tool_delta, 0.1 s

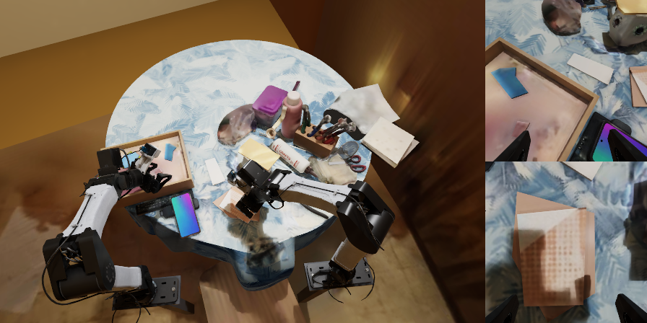R 2 871 399, -30 92 24, 58 -2 81, 93. L -300 794 471, 51 63 58, 77 -4 -63, 74. Camera 942, -2 84 54, 100 2 0

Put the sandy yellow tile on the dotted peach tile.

R511523466502492501501 L500500500500500500499
